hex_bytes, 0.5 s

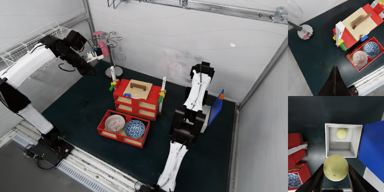R 260 634 538, 10 98 17, 94 -4 -34, 56. L -262 526 648, 41 87 27, 57 -1 -82, 0. Camera 817, 0 73 68, 100 0 0

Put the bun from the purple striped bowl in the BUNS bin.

80C8AC95D7F779F87E708800800800800800800FFF
